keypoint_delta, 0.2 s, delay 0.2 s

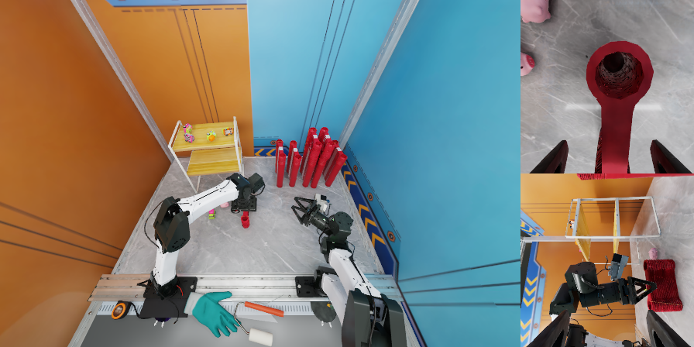R 148 594 327, -74 0 67, -1 100 -1, 70. L -79 709 364, -4 99 14, 100 4 0, 70. Camera 794, 0 77 64, 100 0 0

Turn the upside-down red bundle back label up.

R500500500 L502535509467497505551503506
